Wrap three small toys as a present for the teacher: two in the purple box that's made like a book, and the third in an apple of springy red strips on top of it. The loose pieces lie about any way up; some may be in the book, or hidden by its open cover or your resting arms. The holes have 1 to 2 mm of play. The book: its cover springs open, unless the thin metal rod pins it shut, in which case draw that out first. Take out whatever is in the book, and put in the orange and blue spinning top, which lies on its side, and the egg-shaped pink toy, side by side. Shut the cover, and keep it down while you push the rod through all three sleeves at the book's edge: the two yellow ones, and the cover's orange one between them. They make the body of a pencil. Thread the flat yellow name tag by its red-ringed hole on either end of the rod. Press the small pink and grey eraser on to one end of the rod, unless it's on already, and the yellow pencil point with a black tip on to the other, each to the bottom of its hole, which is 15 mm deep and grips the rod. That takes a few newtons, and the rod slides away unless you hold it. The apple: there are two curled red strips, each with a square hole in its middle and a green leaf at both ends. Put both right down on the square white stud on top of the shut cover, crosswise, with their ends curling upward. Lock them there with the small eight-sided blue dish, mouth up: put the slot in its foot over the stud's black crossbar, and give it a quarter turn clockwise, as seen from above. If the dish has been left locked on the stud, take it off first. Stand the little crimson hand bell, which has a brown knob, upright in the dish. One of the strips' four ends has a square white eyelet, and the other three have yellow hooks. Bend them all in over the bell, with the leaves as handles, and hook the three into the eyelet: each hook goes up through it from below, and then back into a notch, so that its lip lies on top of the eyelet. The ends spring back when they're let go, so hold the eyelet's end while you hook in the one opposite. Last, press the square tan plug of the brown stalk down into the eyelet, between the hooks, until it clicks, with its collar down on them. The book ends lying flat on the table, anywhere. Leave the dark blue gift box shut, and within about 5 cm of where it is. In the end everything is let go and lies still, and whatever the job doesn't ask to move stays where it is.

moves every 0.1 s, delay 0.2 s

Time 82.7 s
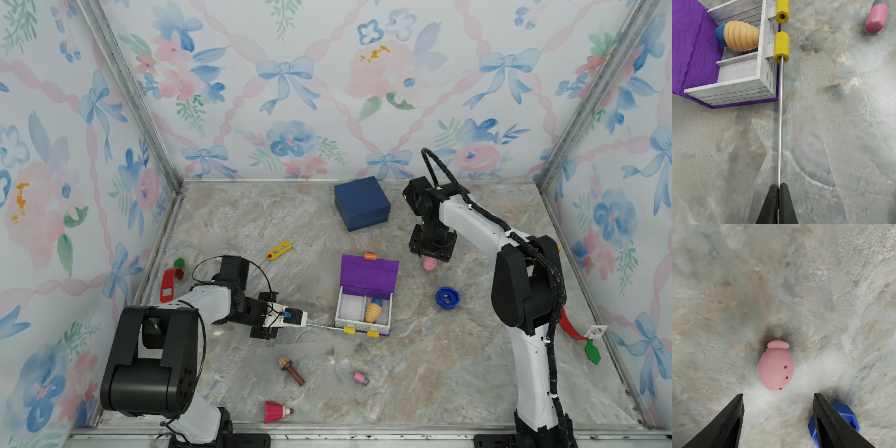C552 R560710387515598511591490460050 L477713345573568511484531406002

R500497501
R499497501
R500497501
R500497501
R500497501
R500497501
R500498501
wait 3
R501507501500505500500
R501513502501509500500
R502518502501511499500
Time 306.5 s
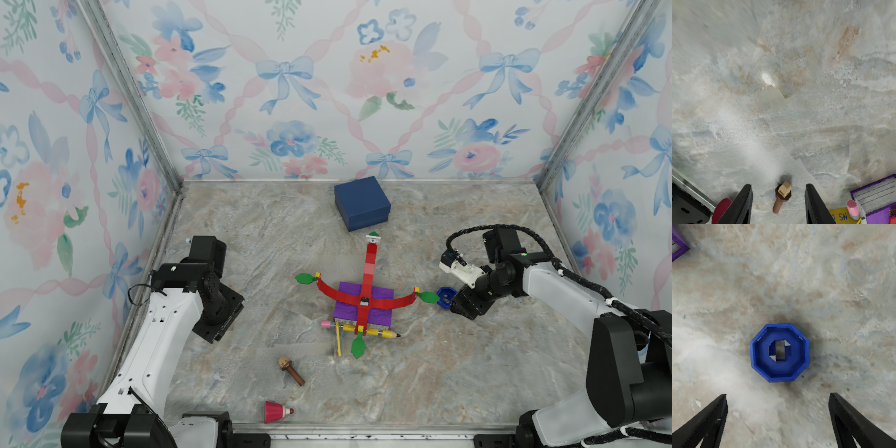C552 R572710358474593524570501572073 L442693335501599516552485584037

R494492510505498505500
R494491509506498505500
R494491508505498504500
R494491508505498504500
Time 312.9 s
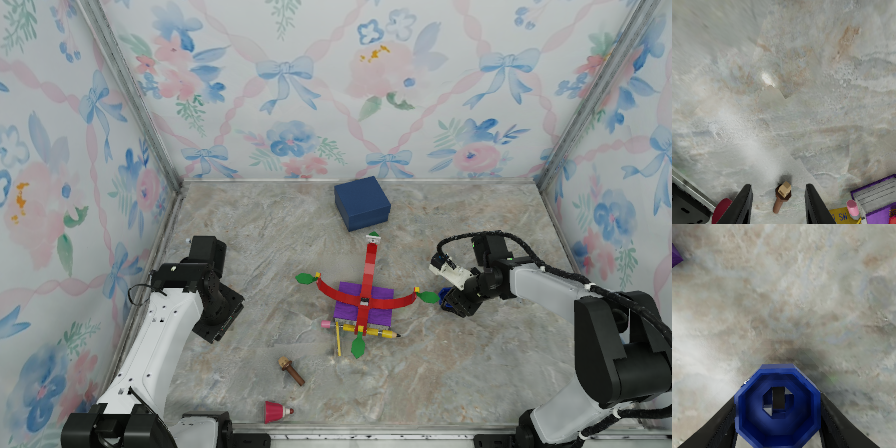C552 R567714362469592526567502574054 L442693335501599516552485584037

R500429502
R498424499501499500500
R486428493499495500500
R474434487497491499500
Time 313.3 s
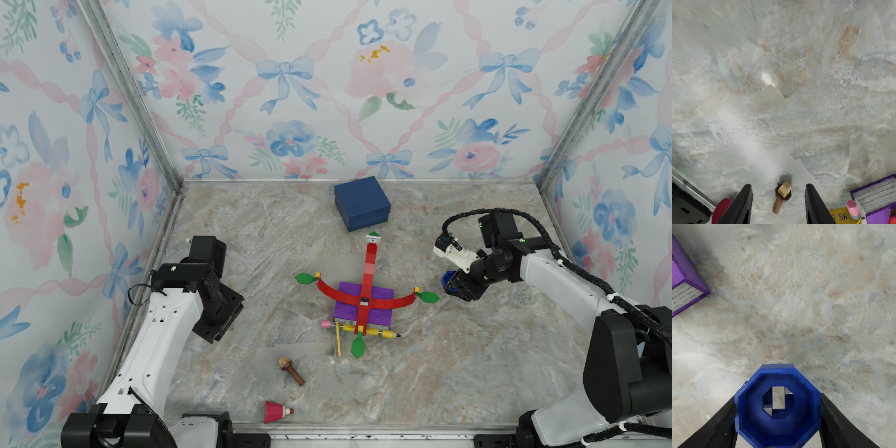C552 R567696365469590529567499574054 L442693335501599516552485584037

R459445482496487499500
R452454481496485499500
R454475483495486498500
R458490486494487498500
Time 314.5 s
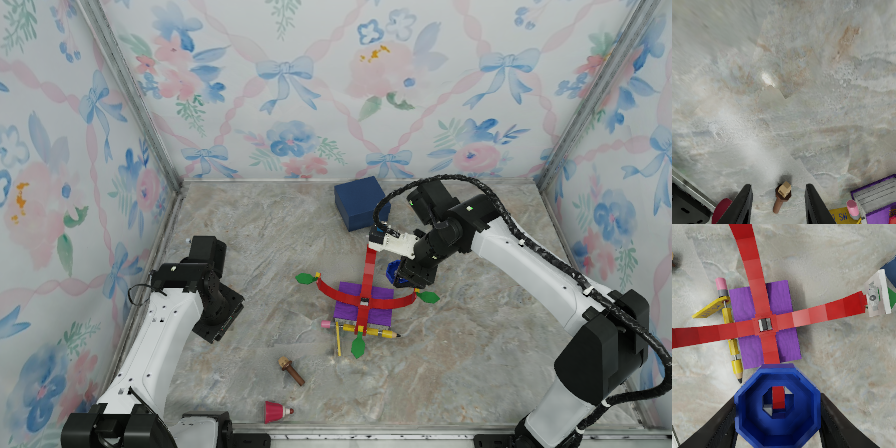C552 R529680357462592511532502595054 L442693335501599516552485584037

R474526502502492502500
R475524504502493503500
R479518504502494503500
R483514504502495503500
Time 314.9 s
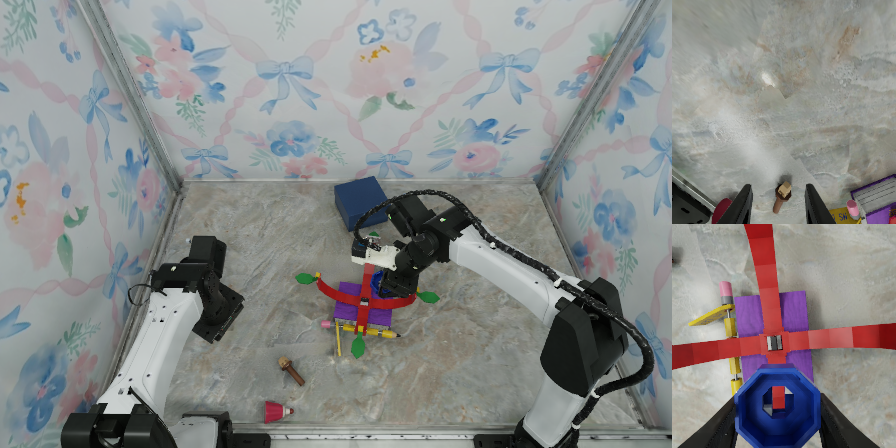C552 R522690355462592507525503597053 L442693335501599516552485584037

R486511504502496503500
R487510503502497503500
R489510502501497503500
R490508502501497502500
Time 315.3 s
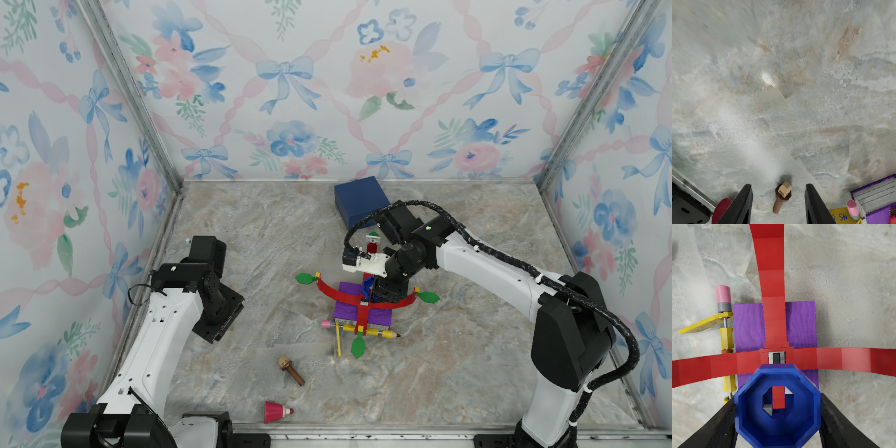C552 R519695356461592507522502598053 L442693335501599516552485584037

R490507503501497502500
R490507502501497502500
R491508502500497502500
R493506501
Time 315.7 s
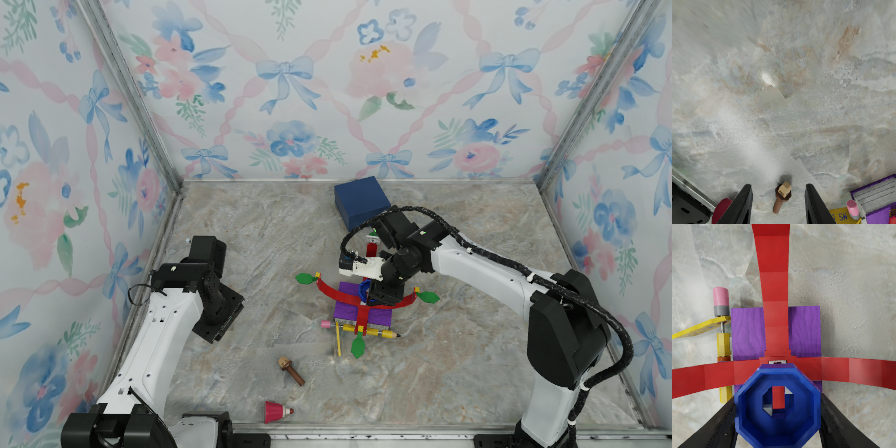C552 R517698356461592507520501598053 L442693335501599516552485584037

R493503502
R494501501
R495500501
R495500501
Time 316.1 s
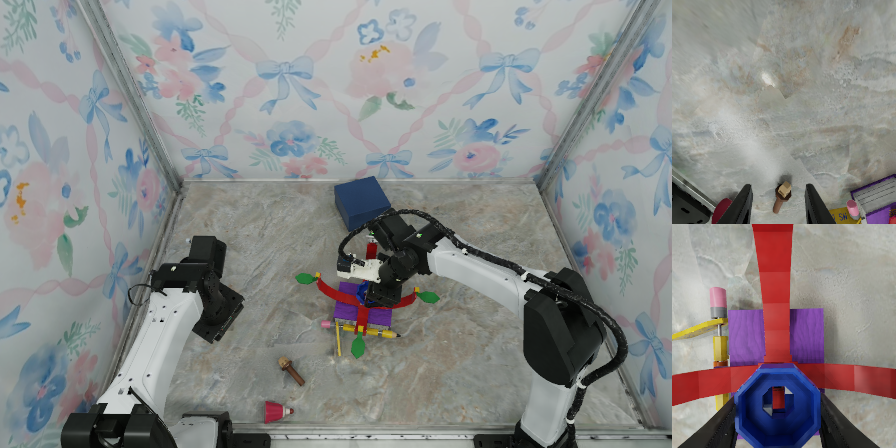C552 R516700356461592506519501598053 L442693335501599516552485584037

R495500500
R496499500
R496498500
R497497500
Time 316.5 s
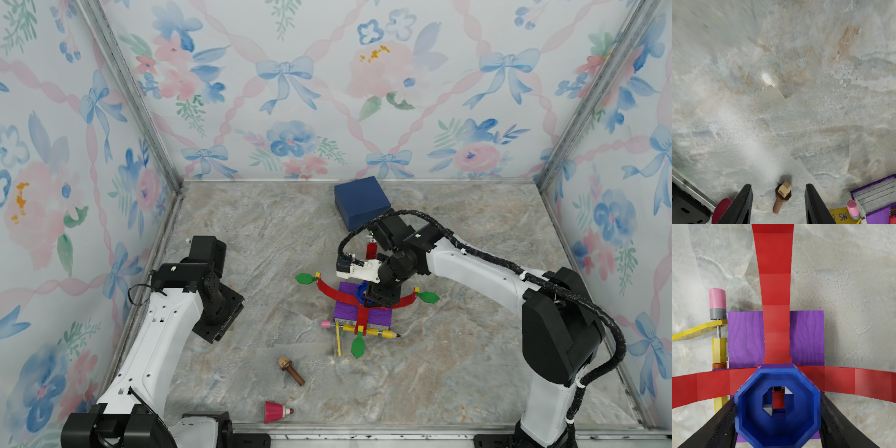C552 R516701356461592506518502598053 L442693335501599516552485584037

R498497501
R498497502
R499497502
R499497502
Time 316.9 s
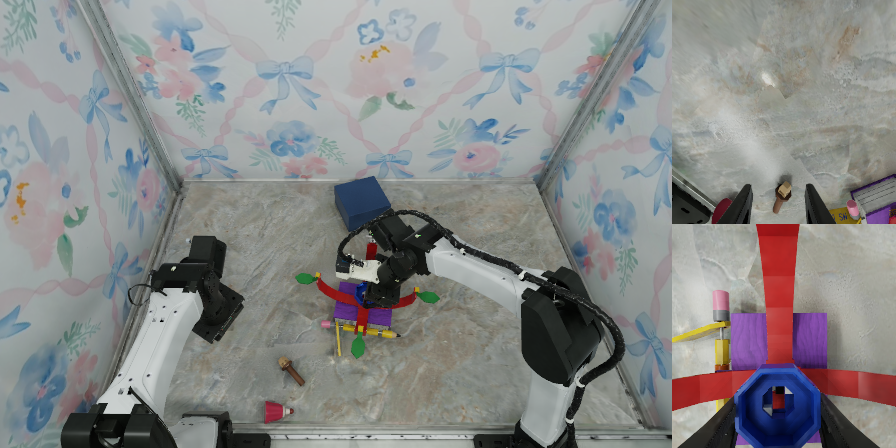C552 R515701356460591505518502598053 L442693335501599516552485584037

R499497502
R499498502
hold
hold
hold
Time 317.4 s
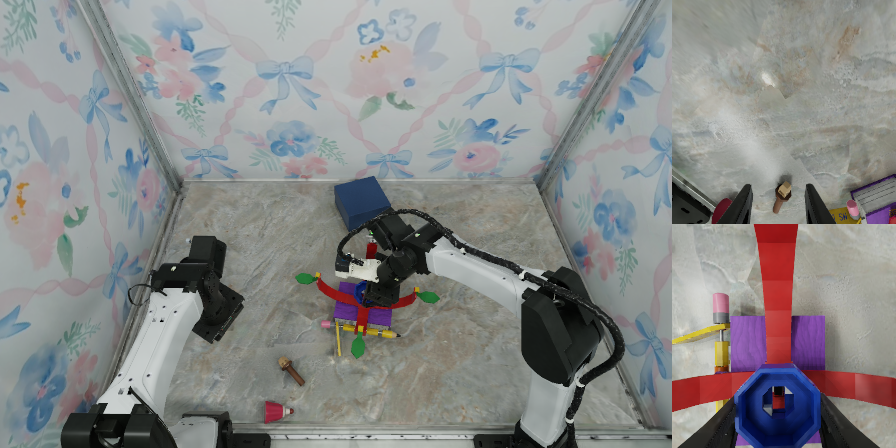C552 R515700356459591505518502598053 L442693335501599516552485584037

R500503500
R500506500
R500506500
R500509499
R501511498500500500500
R502511497
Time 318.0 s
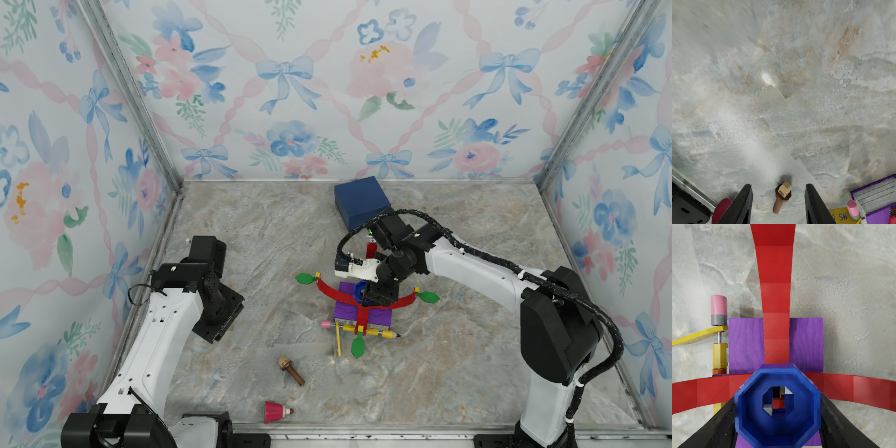C552 R514700357459591506518501598053 L442693335501599516552485584037

R503511496
R503509496
R503508496
R503508495
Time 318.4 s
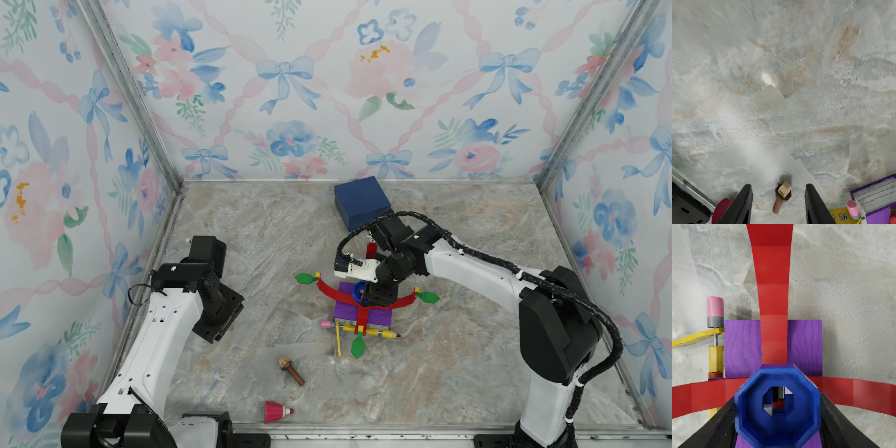C552 R514701357458590507518500598053 L442693335501599516552485584037

R504508495
R503507496
R502503498
hold
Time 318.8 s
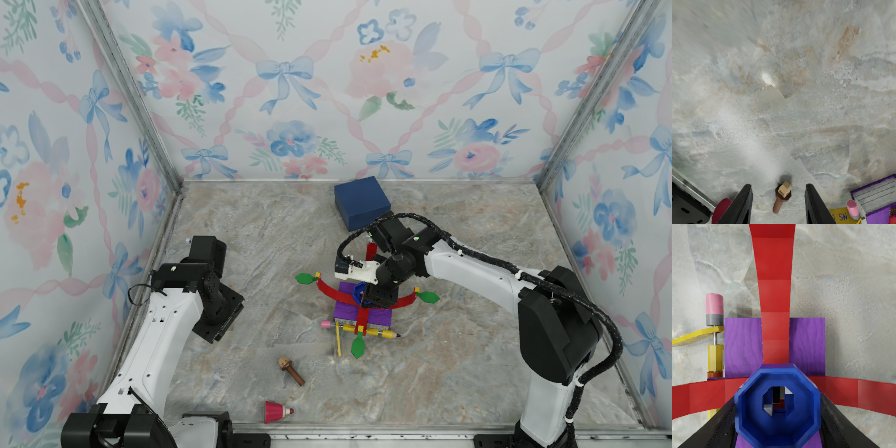C552 R515703356459591506518501598053 L442693335501599516552485584037

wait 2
R500503499
R500505499
R500507499
R499507500
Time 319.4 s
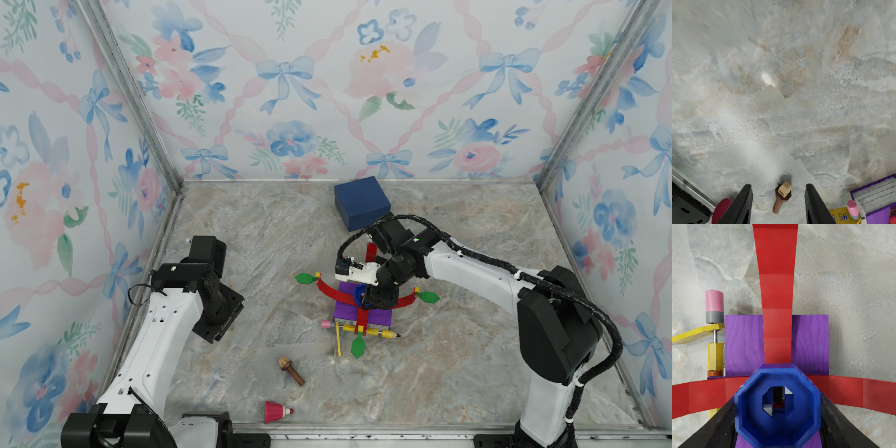C552 R515704356459591506518502598053 L442693335501599516552485584037

R499508501501501500500
R500509500
R500507501
R500504501
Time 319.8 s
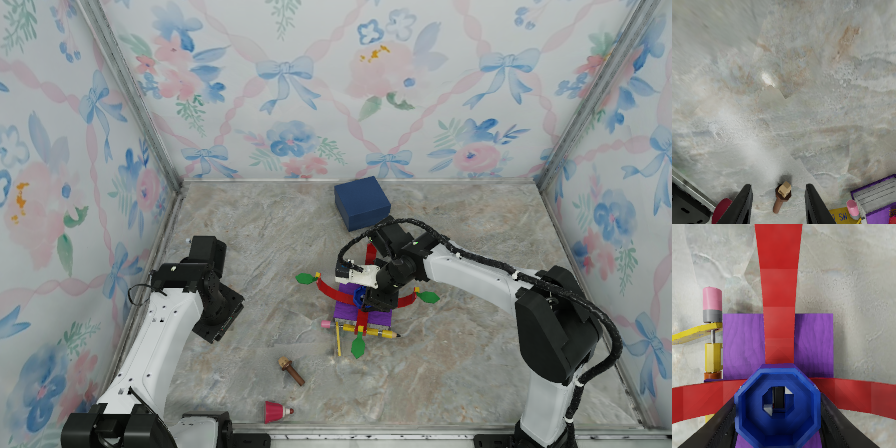C552 R515706356458591506517501598053 L442693335501599516552485584037

R500502501
R500502501
R501502501
R501502501
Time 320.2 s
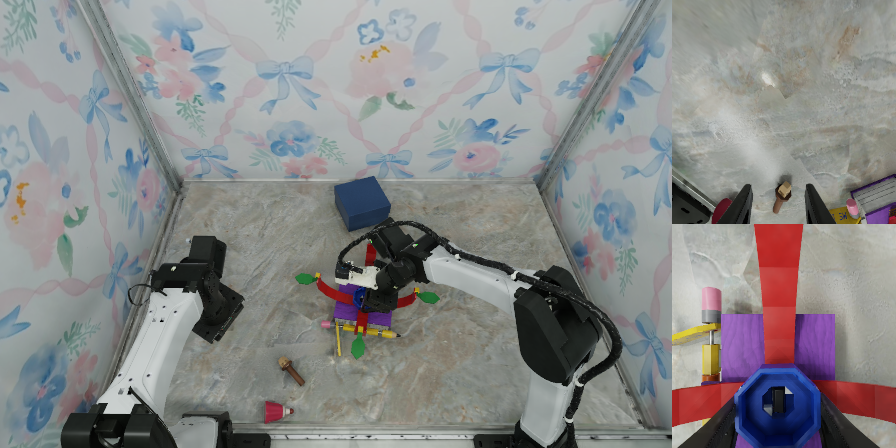C552 R515706356458591507517501598053 L442693335501599516552485584037

R501502501
R501502501
R501502500
R501502500
R501502500
R501502500
R501502500
